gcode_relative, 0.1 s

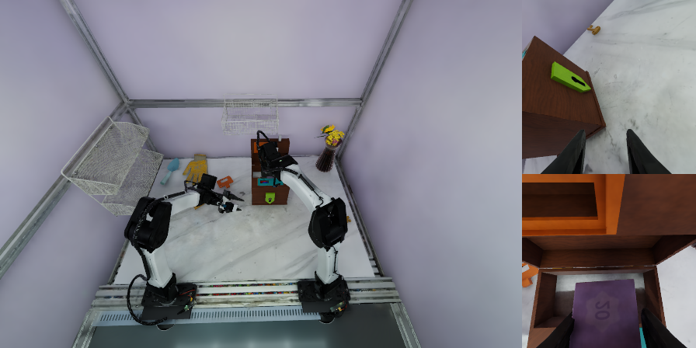R 474 -123 217, 64 -5 -76, -3 -100 4, 60. L 347 37 104, -2 -89 -46, -76 31 -57, 39. Camera -109 -49 904, 63 -2 -78, -3 -100 0

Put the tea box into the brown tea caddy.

T1 G91 G1 X0.4 Y0.0 Z0.1 A0.0 B0.0 C0.0 S54.5
T2 G91 G1 X0.0 Y0.0 Z0.0 A0.0 B0.0 C0.0 S40.1
